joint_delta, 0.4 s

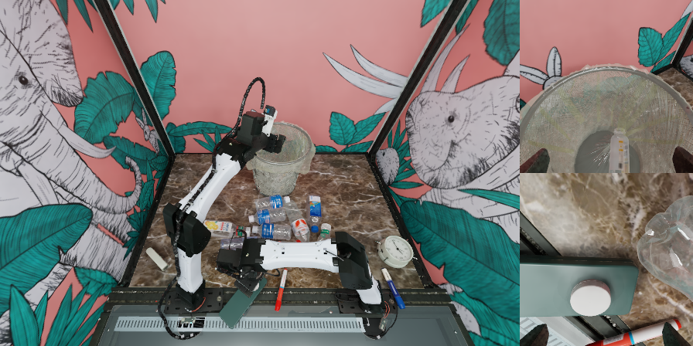R joints 83 120 100 -71 3 28, 60 92 76, 3 -2 -100, 81 -58 4, 83. L joints -34 109 119 -34 0 0, 485 27 367, 79 -46 -41, -50 -86 1, 90. Camera -134 71 877, 65 0 -76, 0 -100 0

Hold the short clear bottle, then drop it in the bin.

R480375405484530634501 L500363341483496499501
